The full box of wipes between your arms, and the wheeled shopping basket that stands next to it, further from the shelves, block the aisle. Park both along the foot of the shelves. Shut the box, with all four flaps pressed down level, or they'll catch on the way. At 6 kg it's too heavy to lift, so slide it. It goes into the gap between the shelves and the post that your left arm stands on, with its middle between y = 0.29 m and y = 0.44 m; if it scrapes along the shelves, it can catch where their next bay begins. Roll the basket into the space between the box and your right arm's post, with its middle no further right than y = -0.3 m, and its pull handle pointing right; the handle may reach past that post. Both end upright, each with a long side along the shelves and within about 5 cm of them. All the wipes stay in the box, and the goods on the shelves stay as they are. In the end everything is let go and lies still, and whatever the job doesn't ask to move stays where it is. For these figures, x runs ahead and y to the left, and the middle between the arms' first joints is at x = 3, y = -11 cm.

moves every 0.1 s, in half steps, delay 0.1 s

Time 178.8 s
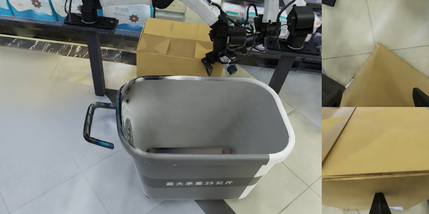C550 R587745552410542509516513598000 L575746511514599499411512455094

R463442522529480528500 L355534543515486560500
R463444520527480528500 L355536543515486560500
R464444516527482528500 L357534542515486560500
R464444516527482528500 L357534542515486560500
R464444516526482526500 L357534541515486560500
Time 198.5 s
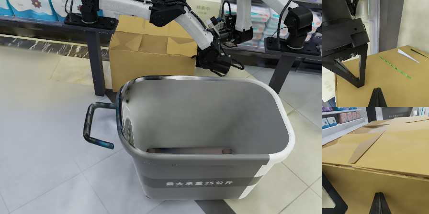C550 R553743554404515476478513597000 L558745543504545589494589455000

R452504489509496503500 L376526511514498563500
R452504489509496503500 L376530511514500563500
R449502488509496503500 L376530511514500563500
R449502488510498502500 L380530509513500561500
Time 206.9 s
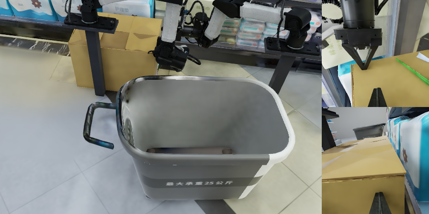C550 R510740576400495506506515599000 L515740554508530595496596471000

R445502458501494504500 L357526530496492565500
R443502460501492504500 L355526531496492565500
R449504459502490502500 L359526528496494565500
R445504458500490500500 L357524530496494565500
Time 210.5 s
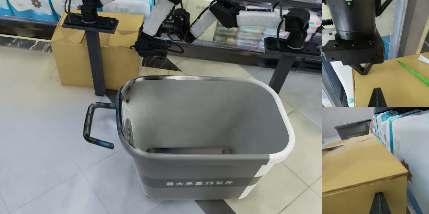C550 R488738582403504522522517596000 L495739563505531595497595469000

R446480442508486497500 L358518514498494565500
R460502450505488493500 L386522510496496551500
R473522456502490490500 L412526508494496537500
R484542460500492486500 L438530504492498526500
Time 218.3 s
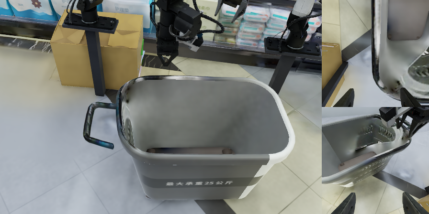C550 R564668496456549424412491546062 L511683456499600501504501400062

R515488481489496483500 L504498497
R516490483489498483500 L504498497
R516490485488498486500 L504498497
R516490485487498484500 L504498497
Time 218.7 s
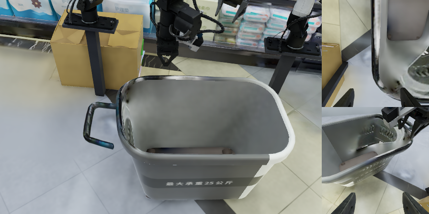C550 R564667495457549425411491545062 L511683456499600501504501400062

R516490485487498484500 L504498497
R514492486487500484500 L504498499
R514498486488500486500
R512500488490500487500
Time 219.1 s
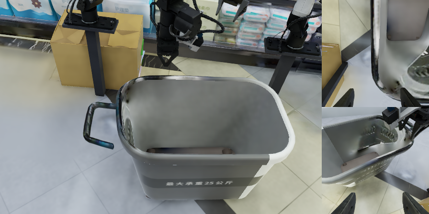C550 R564666494459549423411494545062 L512683456499600501504501400062

R509500493493500491500
R505502495493500493500
hold
hold
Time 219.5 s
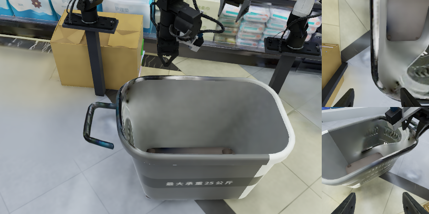C550 R566666493461548422410500544062 L512683456499600501504501400062

hold
R496498501
R496498501
hold
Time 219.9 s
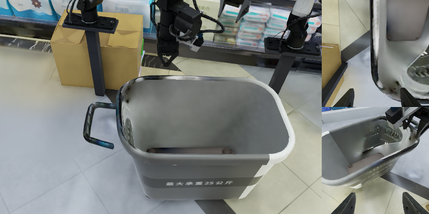C550 R566666493461548421410500545062 L512683456499600501504501400062

hold
hold
R502502490507496503500 L490520502496500501500
R507506479513490504500 L480542503492502501500
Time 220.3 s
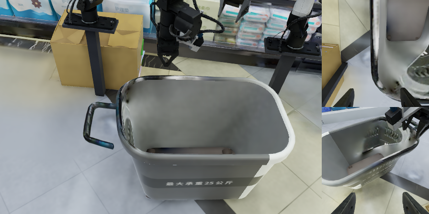C550 R566666493461548421410500544062 L512683456500600500504500400062

R513508468519484505500 L469564507490502502500
R517512467526482508500 L464572504488502500500
R521516468531482507500 L475572494484502499496
R524520470533484507500 L481572485483504495500
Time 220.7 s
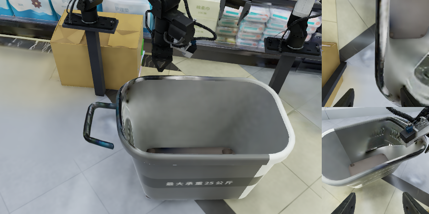C550 R567666486468551420406495534062 L506695459497600499504499400061

R522524472533484505500 L491574479485504494494
R520524475533486505500 L495576479487504496500
R519526477531486505500 L499580478491502497495
R517526477531488505500 L496592484
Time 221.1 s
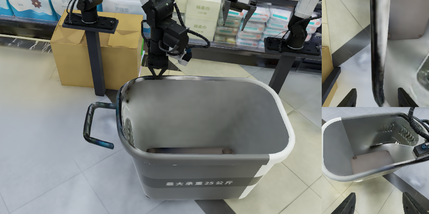C550 R570667480476560423403488521062 L506703457502600492502492400054

R515524479533488505500 L489580494501502504493
R515524479533488507500 L484556500501500506493
R513522480533488507500 L486534502501500504493
R513524482533490507500 L486528504501500506493
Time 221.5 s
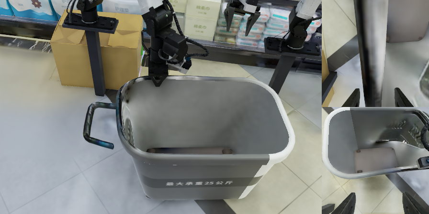C550 R573668473483568428402484508062 L506710455502600491502491400044

R509524482532490509500 L483528507503500508493
R510524484532492509500 L479528509503500508493
R508522485532492511500 L481526511503500508493
R506522485532492511500 L483520509503500506493
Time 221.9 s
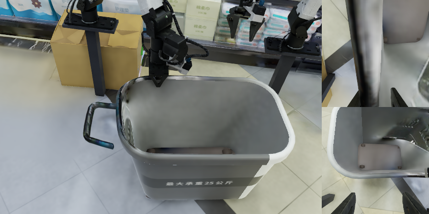C550 R576670467490575435402482495062 L505712456501600491502491400034

R504520485532492511500 L499506506503504504493
R502520486532492513500 L509496509500508500493
R500518486532492513500 L521490515500514500493
R496514486531494517500 L530486522500522500493
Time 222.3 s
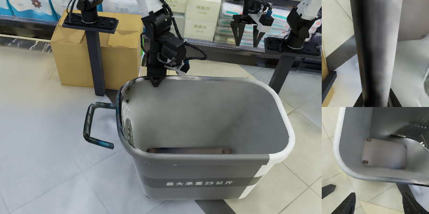C550 R580672461497583444403483480062 L504713457499600492500492400023

R492512485531494517500 L541486530500528500493
R487508484529494520500 L548486535500532500493
R483506482528494522500 L551490543504538499493
R477504481528494524500 L552492547506540499494
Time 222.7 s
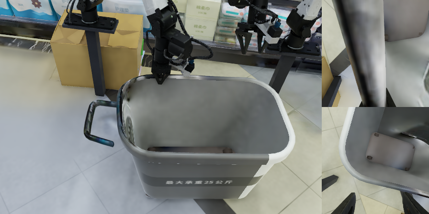C550 R584675456502589454407485467062 L510712459498599488488488401013

R472504478526494524500 L556492548506544501495
R470508476526494522500 L558492550506548501495
R468516477527494520500 L562492547506552499495
R464518475526494522500 L557492544508560499495
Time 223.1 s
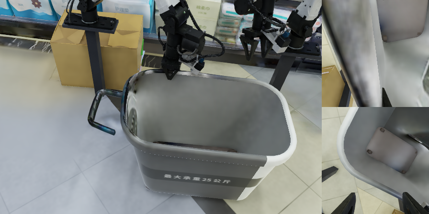C550 R586676451503594465412486455062 L521713465496599487477486404007

R460522474526494522500 L553494542512566498495
R456524475524494525500 L553494538512566498495
R451528473522494525500 L553494538510564498500
R447530474520494525500 L553494540512562498506
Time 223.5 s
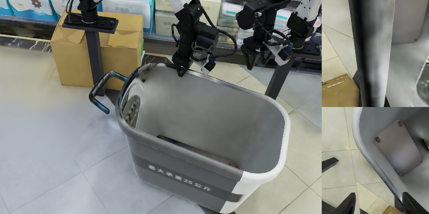C550 R586681446504597477417490444062 L530713467493599487454485412005

R443530474520494525500 L553494538512558496500
R440530477518494524500 L553494542512550496500
R447520484512498522500 L539494541512536496500
R449518486510498523500 L532496539512528496500
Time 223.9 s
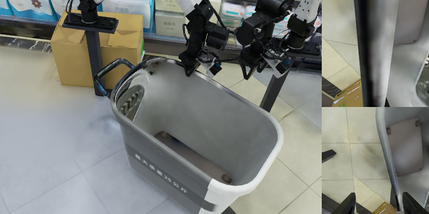C550 R583687442503599486421494439062 L537713468491599488436485425005

R453514485508496523500 L528498534512524496500
R453516483510494523500 L529498530512524496500
R455514487507496521500 L527498528512522496500
R456512489507496521500 L523500529512520496500
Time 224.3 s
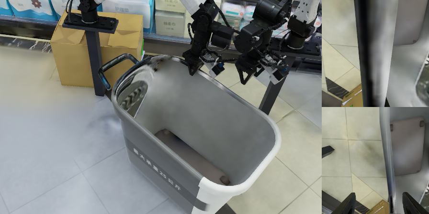C550 R581690440502599490423495436062 L539713469490599488431485429005

R456510489505496521500 L521500529512518496500
R457510486505496521500 L518502527512516496500
R457510486505496519500 L518502527512516496500
R460508488505496519500 L518504527512516496500
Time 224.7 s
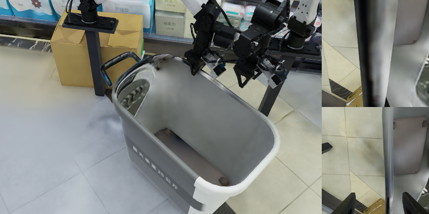C550 R580692439501600493425496434062 L541713469490599489429485432005

R462504492505498519500 L516504528512514496500
R465502495503500518500 L513504528512512496500
R467500495503500518500 L513504528512510496500
R467500497501500518500 L513504528512510496500
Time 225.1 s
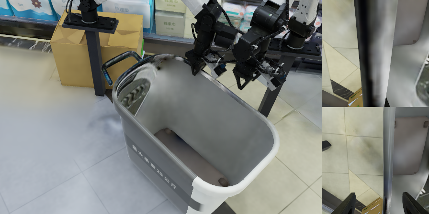C550 R579692438500600494426496433062 L541713469490599489428485433005

R467500497501500518500 L511504529512510496500
R467500497501500518500 L510504527512510496500
R473500498502502514500 L508504525512508496500
R482500501502502510500 L505504519510504498500
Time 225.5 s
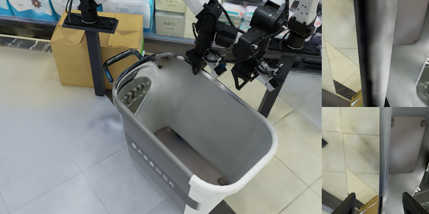C550 R576692438495600494426492433062 L543713471491599491425487435005

R490500500 L500504514508502499500
R496500501 L497504509506498501500
L497504505
L495504505
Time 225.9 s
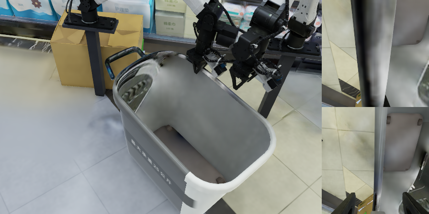C550 R575692438492600494426490433062 L543713472492599493423489437005

R504500501 L495504505
L495504505
L495504505
L495504505
L495502505
L495502505
L495502505
R501524494500502498495 L495502505502498502540
R502550488500506498495 L495502505502498502540
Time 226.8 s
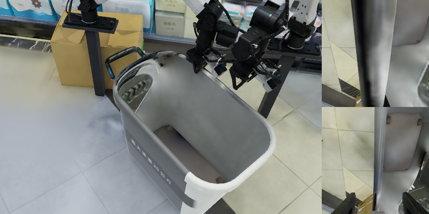C550 R575692438492600494426490433061 L544713474493600497423493436022

R501576482502508500493 L495496493494498503530
R501592480502510500493 L499484480484500502508
R495592483500510500493 L503458477482500503500
R488586486496508503493 L503434481482500501500
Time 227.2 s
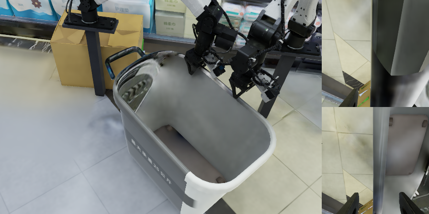C550 R576704435495600496425493434051 L543715477491600503424495435051

R488558490494506503493 L505408481482500501500
R491532495497506505493 L509386480481502497500
R493512497497504505493 L501370478479502493500
R496508501498504502493 L488362478479504493500
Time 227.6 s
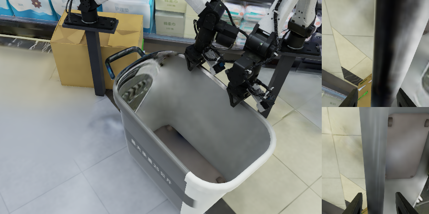C550 R574710433493600494424491436041 L541709478488599504425494434051

R501508504500504500493 L466370477479506493500
R503510506500504498493 L444390476481506495500
R505506505502506498493 L423416475481508497500
R507504505502506498493 L420430470481508497500
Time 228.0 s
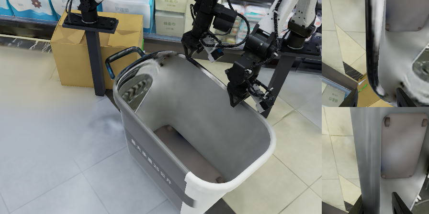C550 R574711433492600494423490437031 L534696481488599504425494435051

R509500503502512500493 L425436461479510493500
R512498502502518500493 L438436455476508488500
R516498501500526500493 L443436456475508486500
R516496500500530500493 L443436456474506486500
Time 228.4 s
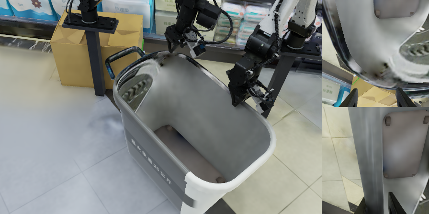C550 R576712433493600495419491442022 L519692481485599506422492438051

R516494500500536500493 L441440457474506486500
R512490498498540502493 L439442457474506488500
R514490502498544500493 L437444457474506490500
R519490507500546498494 L436444455474506490500
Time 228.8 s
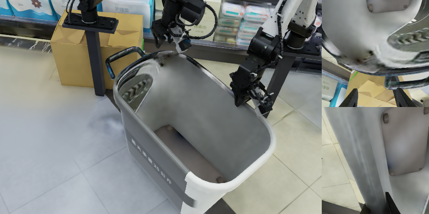C550 R577712433490599497410490458012 L507687481487599507420493441051

R520488511500548498495 L433446458474506490500
R517488520499554496495 L429448458474506492500
R514488526501560496495 L427450459475506494500
R511488533501562496506 L425450461475504494500
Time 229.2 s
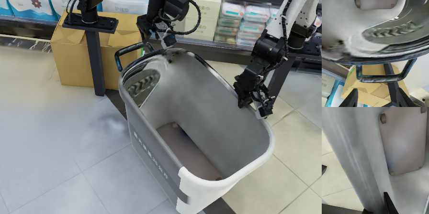C550 R579712431489599497405488470011 L496682480490599506418495444051

R510488537501564494500 L423454463475504496500
R510488541501562494500 L422454468477504497500
R509488543501560494500 L446462468478502501500
R505488546501558494500 L465470473478500503500
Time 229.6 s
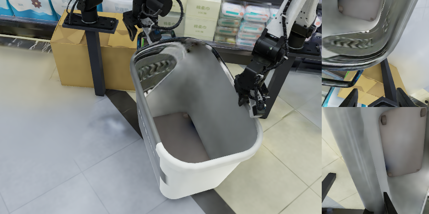C550 R579712434488599499401488495009 L486678478493600505416497446051

R501488546501556494500 L480478475481500505500
R499488549501554494500 L482480474481500505500
R498488551501554494500 L484478474480500503500
R498488553501552494500 L484478474478500503500
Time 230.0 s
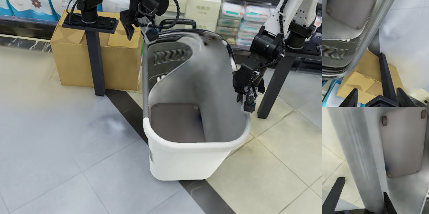C550 R578712439488599501402488517009 L486678478493600505416497445051

R496486555501552494506 L484480476480502503500
R496486555501552494500 L486486478483502505500
R495488557501552494500 L489494483489502506500
R493486560499554494500 L492500487493502505500
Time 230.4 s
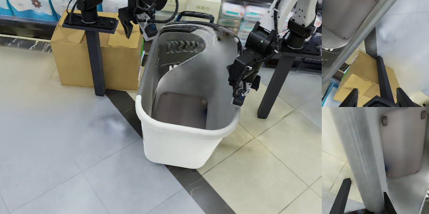C550 R575712445489599504408488536009 L484675476492600498417492445051

R493486562499552492500 L497502492
R495486559499550492500 L499502496
R501486544499540492500
R506486538497534492500
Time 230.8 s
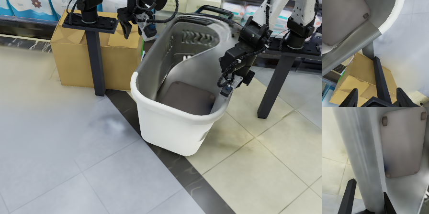C550 R571712453489599507418488555008 L483675476490599496417490445051

R509486531497528492500 L504502499
R509486531497524492500 L504502499
R508486525497520492506 L504500499
R508486523497518494500 L504500497
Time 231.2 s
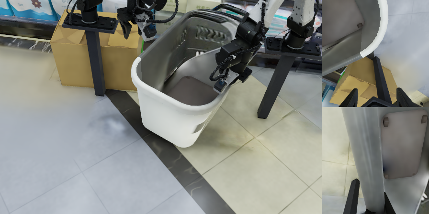C550 R570712457491599507423488563007 L483675476490599496416490446051

R507486521497518494500 L504500497
R506486523497518494500 L504500499
R505486521497518494500 L504500499
R505486521497518494500
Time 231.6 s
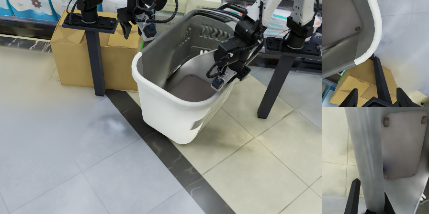C550 R569712459491599508426488566006 L483675475491599496416490446051

R507486519497518494500
R508486515497516494500
R510486511495514495500
R511486508495512495500
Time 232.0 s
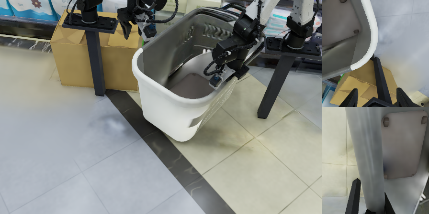C550 R569712460491599508428488569006 L483675475491599496416490446051

R511486508495510495500
R511486508495510495500
R511488506495510495500
R510488502495508495500
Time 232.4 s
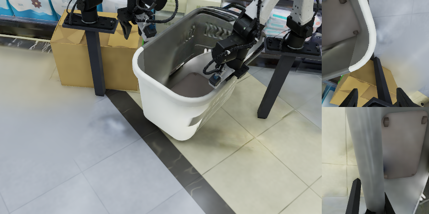C550 R569712462492599509430488570006 L483675475491599496416490446052

R510488496495504495500
R507488493
R501488492
R495490491
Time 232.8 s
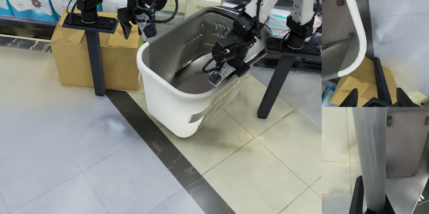C550 R572712462496600508433492574006 L483675475491599496416490446052

R489494492499494504500
R487496492499492506500
R487496492499492506500
R487496492499494506500
R487498492499494506500
R483496495499498506500
R479496495499504506500
R465496499499510506500
R451496499499514506500
R436496508499522506500
